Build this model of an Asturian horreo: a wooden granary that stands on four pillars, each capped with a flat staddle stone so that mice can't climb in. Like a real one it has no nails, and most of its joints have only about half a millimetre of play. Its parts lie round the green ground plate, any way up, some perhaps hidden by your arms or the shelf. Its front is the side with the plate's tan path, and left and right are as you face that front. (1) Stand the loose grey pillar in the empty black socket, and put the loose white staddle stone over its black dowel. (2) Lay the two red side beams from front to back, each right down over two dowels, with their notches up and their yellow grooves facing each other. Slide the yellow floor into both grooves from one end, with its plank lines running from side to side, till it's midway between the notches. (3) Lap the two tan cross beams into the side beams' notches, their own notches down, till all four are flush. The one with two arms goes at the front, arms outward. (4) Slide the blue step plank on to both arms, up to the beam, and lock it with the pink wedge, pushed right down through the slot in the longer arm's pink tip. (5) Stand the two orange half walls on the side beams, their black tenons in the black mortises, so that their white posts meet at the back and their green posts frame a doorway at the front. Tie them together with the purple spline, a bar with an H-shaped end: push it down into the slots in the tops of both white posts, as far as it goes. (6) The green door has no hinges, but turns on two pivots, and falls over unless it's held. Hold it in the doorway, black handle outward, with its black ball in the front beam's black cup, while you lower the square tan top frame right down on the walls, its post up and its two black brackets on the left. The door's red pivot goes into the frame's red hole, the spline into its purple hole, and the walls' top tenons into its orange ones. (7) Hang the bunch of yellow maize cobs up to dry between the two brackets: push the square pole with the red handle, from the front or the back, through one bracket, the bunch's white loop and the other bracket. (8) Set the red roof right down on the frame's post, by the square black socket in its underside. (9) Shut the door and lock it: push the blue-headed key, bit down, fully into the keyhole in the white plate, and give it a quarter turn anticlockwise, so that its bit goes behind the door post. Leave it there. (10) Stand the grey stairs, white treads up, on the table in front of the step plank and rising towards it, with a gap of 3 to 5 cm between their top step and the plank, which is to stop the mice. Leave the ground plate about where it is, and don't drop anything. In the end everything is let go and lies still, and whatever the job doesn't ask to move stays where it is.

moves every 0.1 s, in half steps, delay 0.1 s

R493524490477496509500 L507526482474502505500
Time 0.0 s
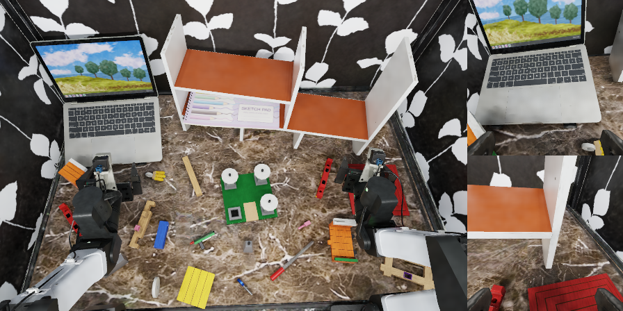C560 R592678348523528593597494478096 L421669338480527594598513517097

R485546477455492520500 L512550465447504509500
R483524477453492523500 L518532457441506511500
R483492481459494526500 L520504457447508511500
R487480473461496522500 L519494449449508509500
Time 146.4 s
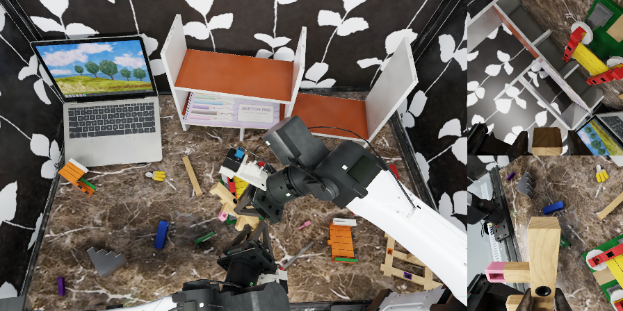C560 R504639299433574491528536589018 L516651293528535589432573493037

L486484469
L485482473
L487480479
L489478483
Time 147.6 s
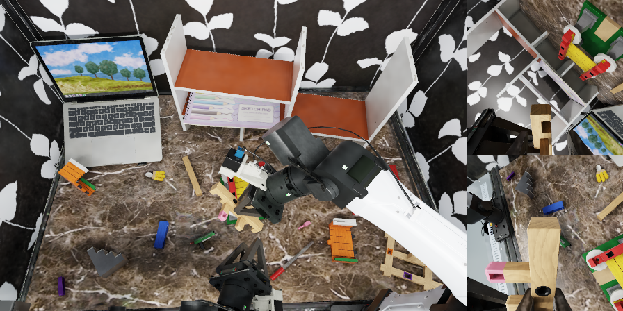C560 R504639299433574491528536589018 L513649285528536589431572492037

L500482500
L500486498
L498492498
hold
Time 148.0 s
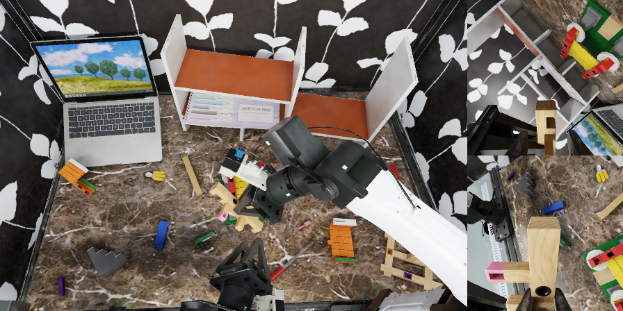C560 R504639299433574491528536589018 L513647285528535590432573492037

hold
hold
hold
hold
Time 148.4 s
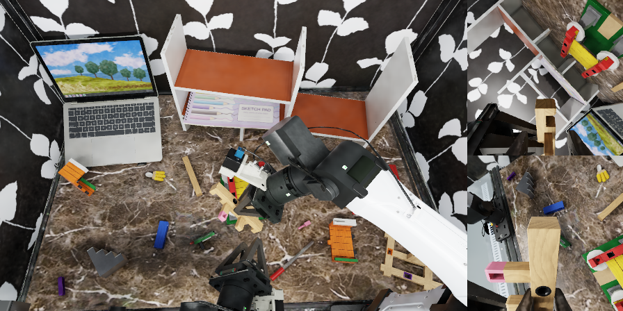C560 R504639299433574491528536589018 L513647285527535590432573492037

hold
R517528515513488481490
R532558530528478461490
R545590553537462440490
R554618569542450424490
R560626573539440416490
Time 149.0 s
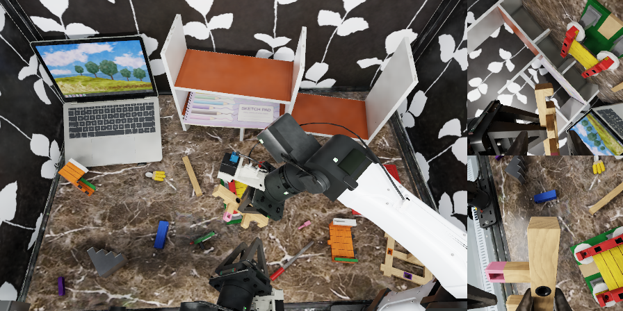C560 R507646304449586493520520596018 L513647285527535590432573492037

R568622572535436414490
R563602565530438422490
R555588563526442427490
R537576550519456445490
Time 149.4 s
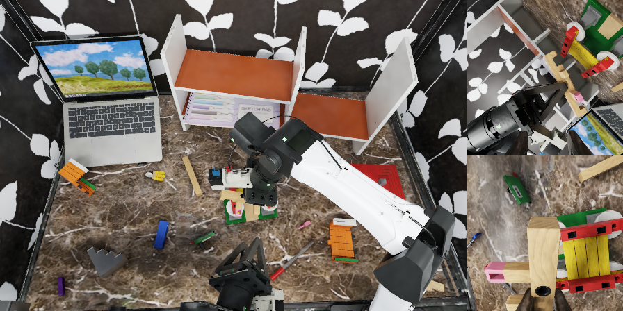C560 R511663315482598498496501600018 L513647285527535590432573492037

R522570541514470461490
R523566519506484472490
R522560505499492480490
R522550499497496484490
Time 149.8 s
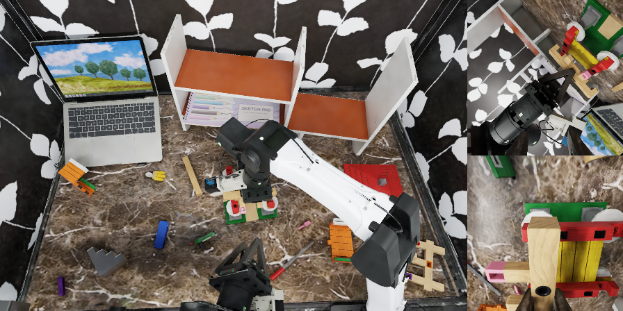C560 R512670319493600501485498599018 L513647285527535590432573492037

R522540499497496486490
R518530501499496488490
R518526501499496488490
R520524501499498486490
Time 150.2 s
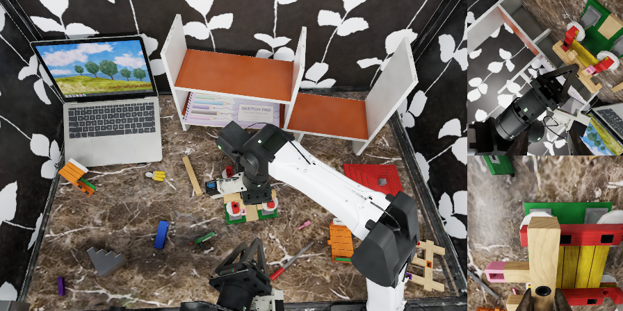C560 R512672318494600501485498599018 L513647285527535590432573492037

R520524499499498486490
R518522499499498488490
R514520499497498490490
R510514499498498492490
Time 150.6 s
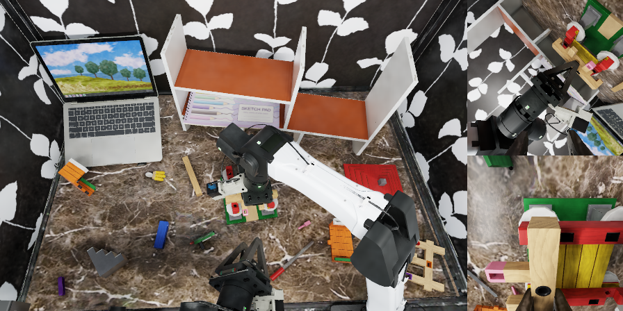C560 R514674318498600501484499599018 L513647285527535590432573492037

R506506498
R504498498
R502496496
R500496496
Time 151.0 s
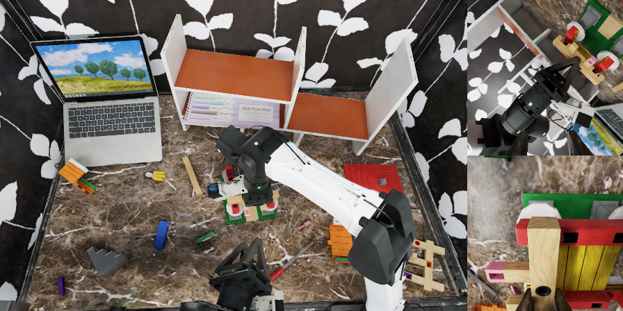C560 R515676319500600501483499599018 L513647285527535590432573492037

R500496498
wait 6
R498502500
R498506498
R498512500
R498514500
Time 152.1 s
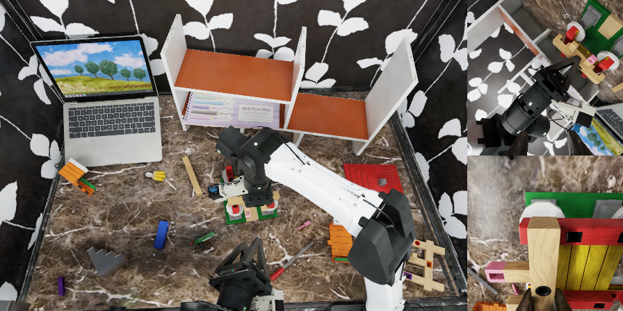C560 R515676318501600500483501599018 L513647285527535590433573492037

R496514504
R494514506
R496510504
R498506502
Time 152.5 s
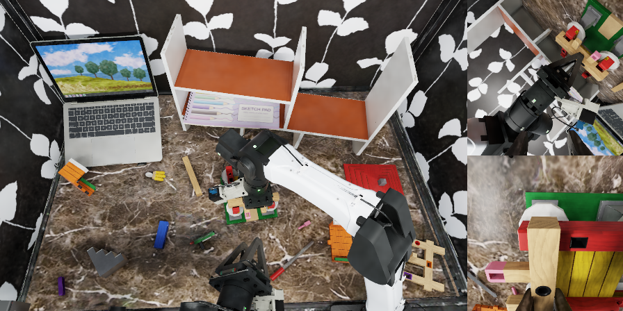C560 R515678318501600500483500599018 L513647285527535590433573492037

R496502502
R496502502
R498500502
R498500502
R498498504
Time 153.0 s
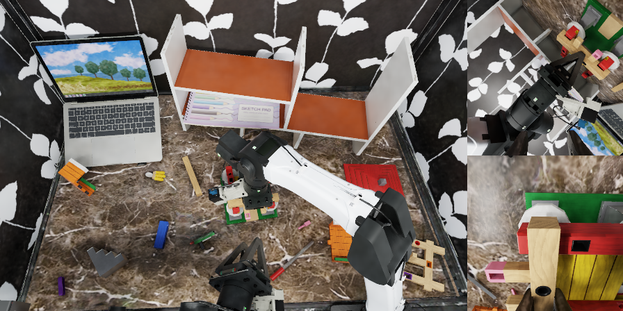C560 R515679318501600500483500599018 L513647285527535590432573492037

R498496504
R498496502
R498496502
hold
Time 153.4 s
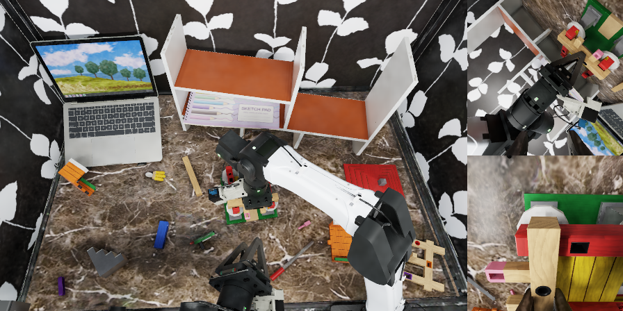C560 R515679318501600500483500599018 L513647285527535590432573492037

hold
hold
R500498500
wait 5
R500500500
hold
hold
hold
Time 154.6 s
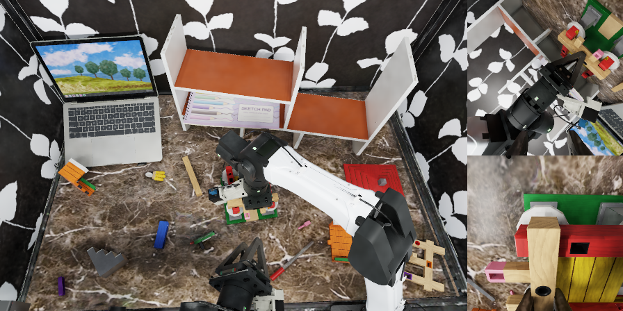C560 R515679318500600500483500599018 L513647285527535590432573492037

hold
hold
R500502500
hold
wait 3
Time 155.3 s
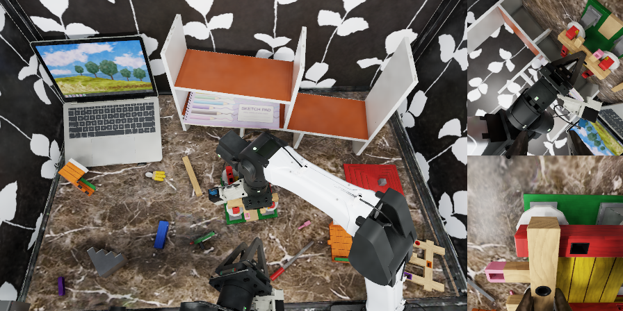C560 R515680318500600501483499599018 L513647285527535590433573492037

hold
R500502500
R500504500
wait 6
R500504502
R500506502
R500506502
R500506502
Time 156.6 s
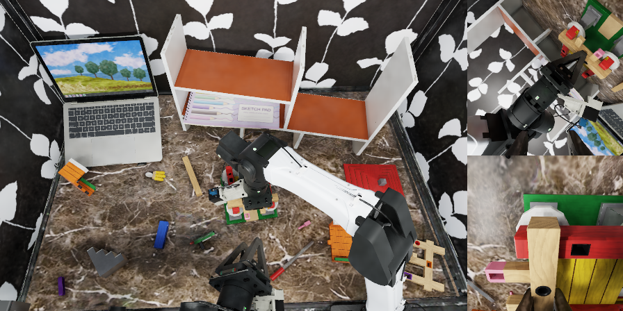C560 R514680318500600500483500599018 L513647285527535590433573492037

R500504502
R500504502
R500504500
hold
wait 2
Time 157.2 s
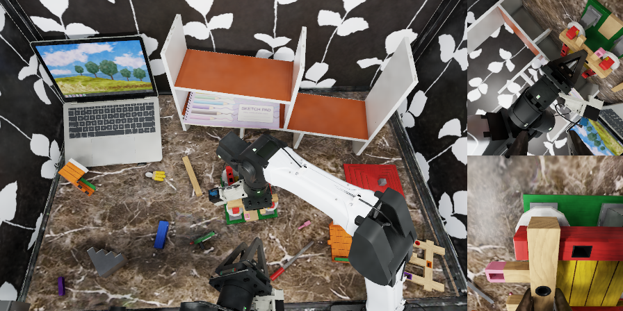C560 R514681318500600501483500599018 L513647285527535590433573492037

hold
R500506500
R500514502
R500512502
R500510500
R500510500
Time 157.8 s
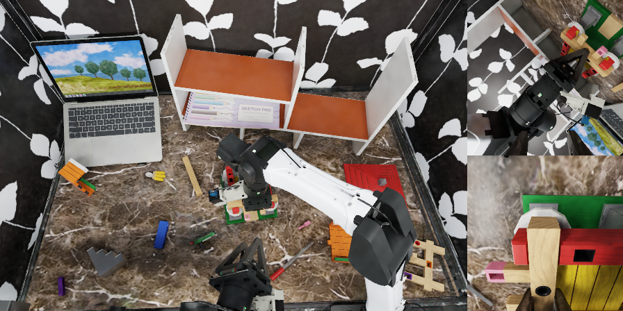C560 R514682318500600501483499599018 L513647285527535590433573492037

R500510500
R500506500
R500506498
R502506498
R502506498
R502506498
R502506498
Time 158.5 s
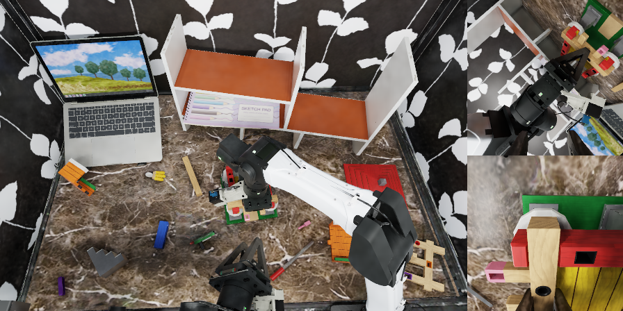C560 R515682318500600501483499599018 L513647285527535590433573492037

R502506498
R502506498
R500506498
R502506500
R502506500
R502506500
R500502500500500498514
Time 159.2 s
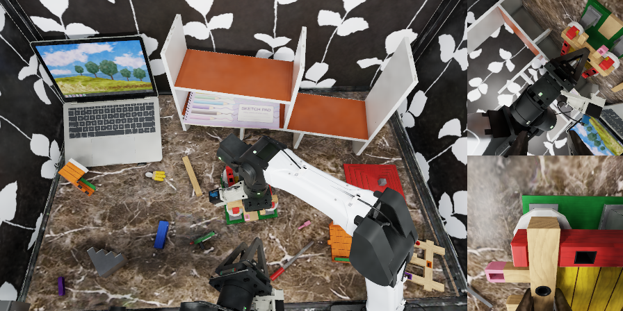C560 R515682318500600501483499599018 L513647285527535590433573492037

R500500500500500500514
R500500502500500500512
hold
R498496502
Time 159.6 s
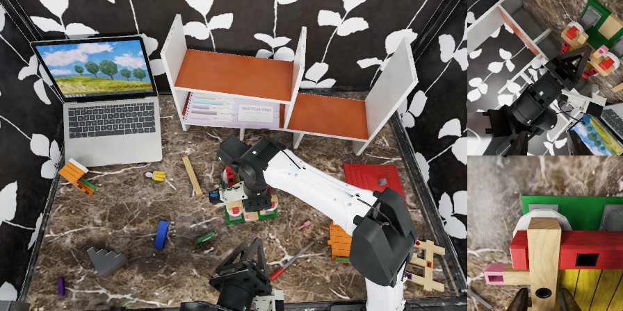C560 R514683318499600501483499599031 L513647285527535590433573492037

R500496500
R500496500
R500496500
hold
R500496500
hold
R500496500
R498496502
R498496502
hold
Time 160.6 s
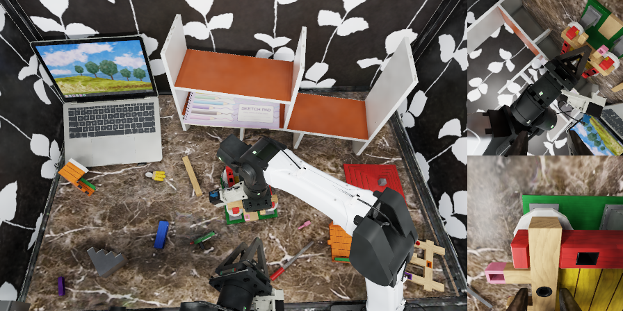C560 R514682318499600501483499599031 L513647285527535590433573492037

hold
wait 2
R506490494498500498500
R513478489494500494500
R504458494498504498500
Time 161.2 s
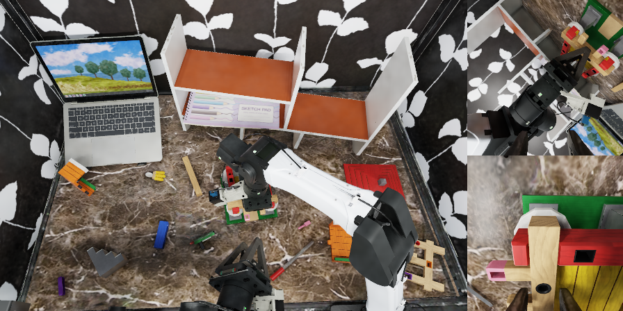C560 R515681318500600500483500599031 L513647285527535590433573492037

R494446504502506504500
R487446521511524521500
R486450533518540535500
R496456538523554549500
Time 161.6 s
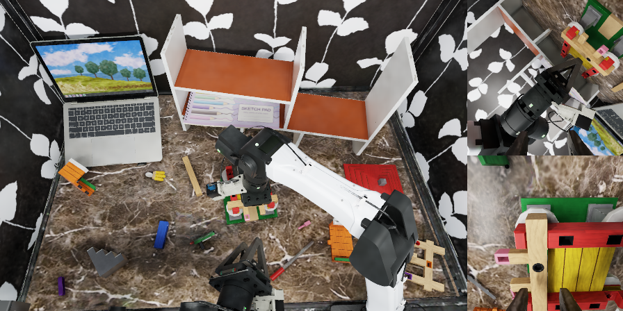C560 R513675319495600503489496599031 L513647285527535590433573492037

R506450544529564560500
R512450543530566566500
R510454541530564566500
R510462537528560566500
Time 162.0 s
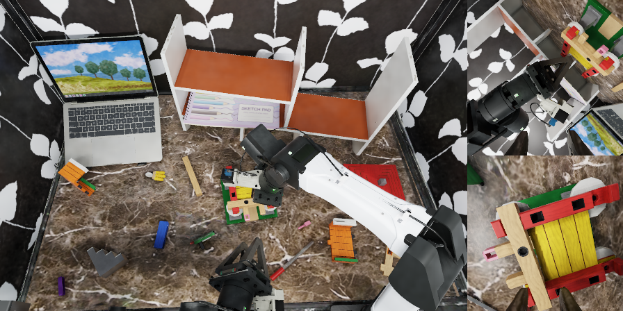C560 R520672321476596517522488597031 L513647285527535590433573492037

R510466535528558566500
R512468529527556566500
R513466527528552566500
R511468523527546560500
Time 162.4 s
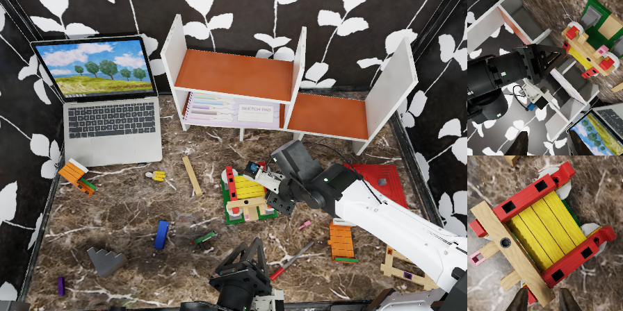C560 R526674321461586533550490586031 L513647285527535590433573492037

R511468521525540555500
R507470520523534549500 L493520520485488481507
R507474516524530545500 L484540537468474464507
R503474516522524539500 L464562568455452443500
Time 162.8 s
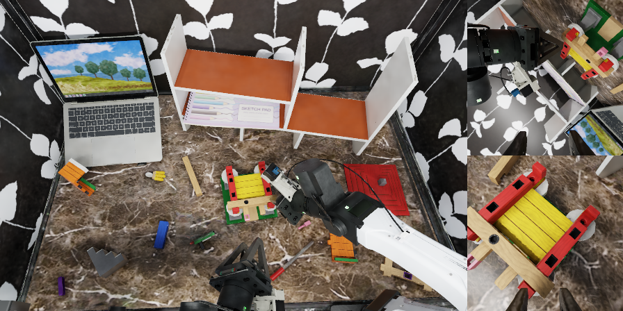C560 R530675320453576545565496576031 L513648287527537589438577486043

R501474514520522535500 L449578587445434435500
R501476514518518529500 L445586591446424433500
R504484508515514523500 L445586585446420431500
R504482508513510517500 L450576575450418429500
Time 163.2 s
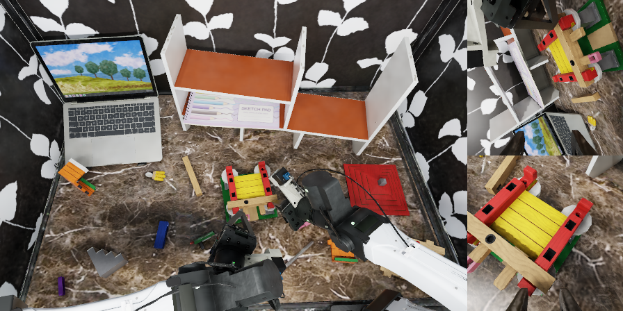C560 R531677318450571550571501571031 L503658303508553584476583450043

R501478512513508515500 L448570569454416429500
R499472516515508513500 L451566563458412430500
R499474514513506511500 L451568557460410432500
R499474514513506511500 L451566551462408434500
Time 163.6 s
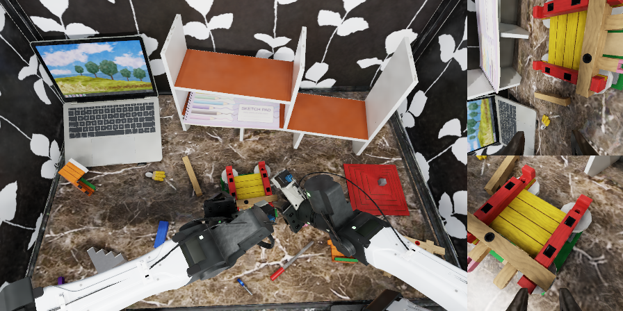C560 R531678318449570550571502570031 L494666316495568573531570436043

R499476514514506509500 L451564549463406436500
R499478512512506509500 L451562545465404438500
R499484512508504506500 L452560543465400440500
R500490508504502504500 L450560537465398444500
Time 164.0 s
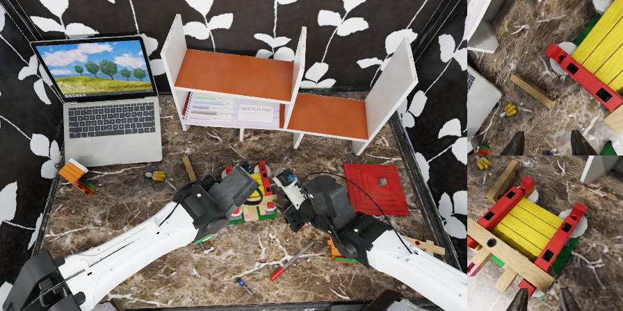C560 R531675319447565554572502569031 L486673327488581557577544454043

R502496504 L450558535467398446500
L450558529467396448500
L448558527467396450500
L450556531470400454500
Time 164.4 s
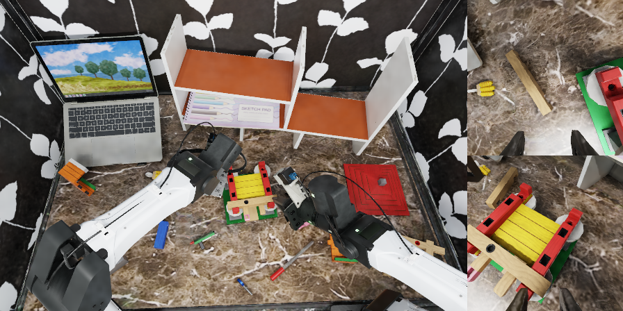C560 R531674320447564555573502568031 L479678336488591540599515497043

L452554535472404458500
L460562536478426471500
L466572536483448479500
L471578512484472493500
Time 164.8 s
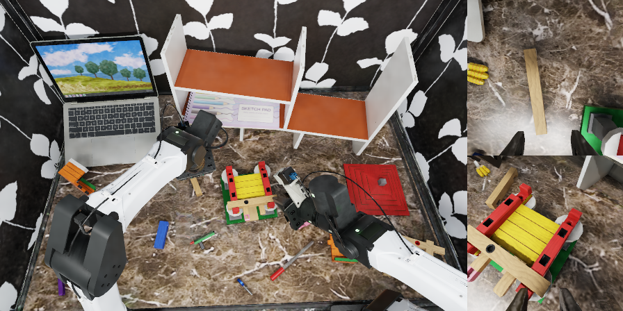C560 R531674320447564555573502568031 L472685344491595529593498536043

L476578499486486501500
L482558493488494503500
L485548487488496503500
L483538485488496503500
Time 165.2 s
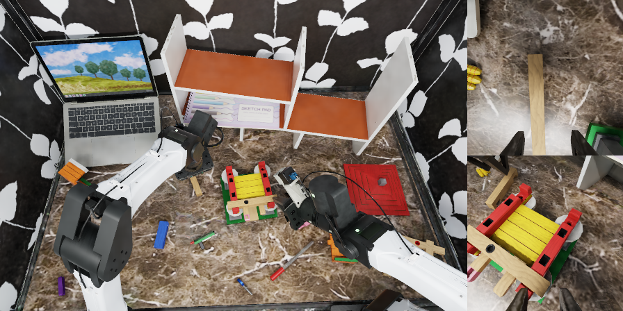C560 R531674320447564555573502568031 L471690346492596527592497540044

L483536483488496505500
L481536483488496505500
L481536483488496505500
L483532483490498505500
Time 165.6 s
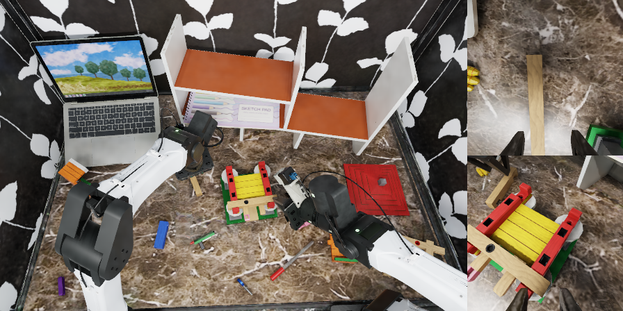C560 R531674320447564555573502568031 L470692346491596525591498540044

L489520487492498504500
L494508492
hold
hold
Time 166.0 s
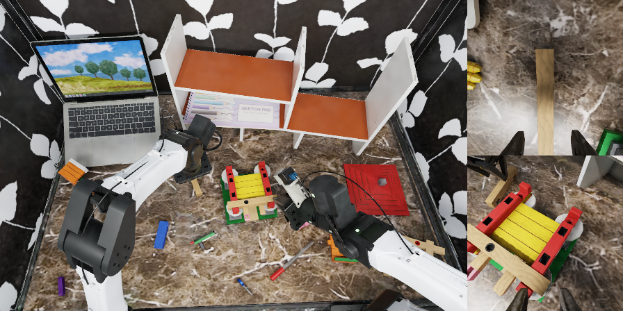C560 R531675320447565555573502568031 L469695344490597523591500541044

hold
L498512502500500500490
L496524504500500500490
L494532506500500502494
L496532508
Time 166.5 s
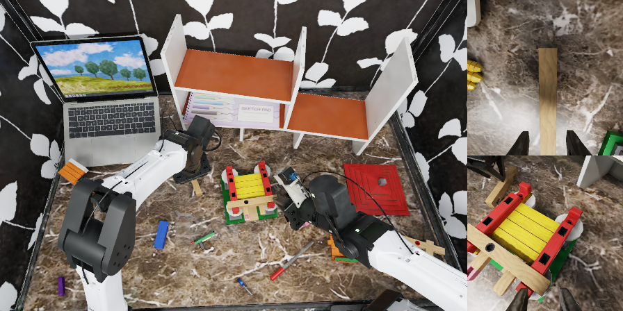C560 R531675320447565555573502568031 L468697344489597521591501542035

L499526510
L501516512
L501514512
L499516512
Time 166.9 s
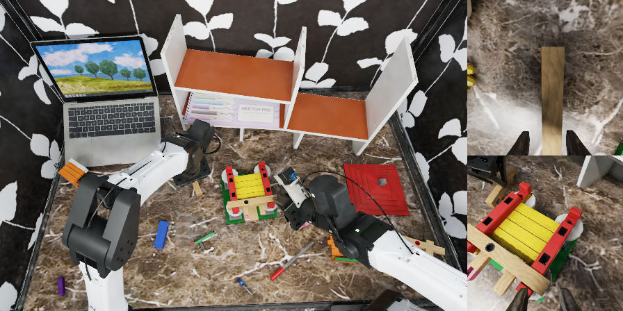C560 R531675320447565555573502568031 L468701344489597521591502542035

L499520512
L499518510
L499512510
L500504508
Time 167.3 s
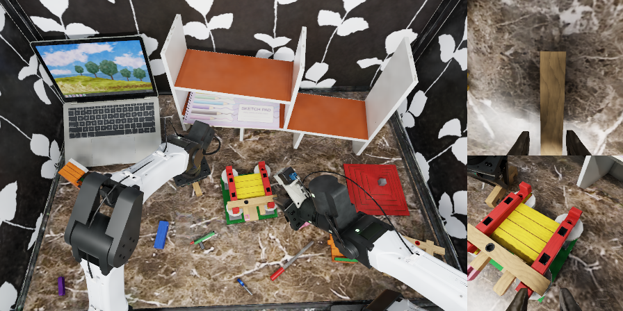C560 R531675320447565555573502568031 L468703345489597521590502543035

L500502508
L502502506
L502502506
L502502504
